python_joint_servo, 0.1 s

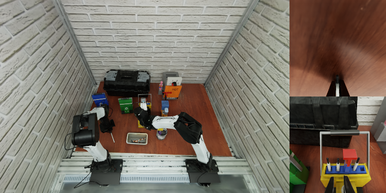R joints 57 124 78 14 51 25, 400 74 114, 94 3 -35, 4 -100 1, 13. L joints 8 98 51 -52 3 -18, 228 326 14, -15 -8 -99, 45 -89 0, 5. Camera -117 68 885, 62 0 -78, 0 -100 1
right.servo_j([0.997, 2.169, 1.360, 0.252, 0.884, 0.436])
right.gripper.move(0.013)
left.servo_j([0.147, 1.703, 0.886, -0.906, 0.053, -0.315])
left.gripper.move(0.005)

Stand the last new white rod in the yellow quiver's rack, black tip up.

left.servo_j([0.142, 1.665, 0.912, -0.969, 0.054, -0.319])
left.gripper.move(0.000)
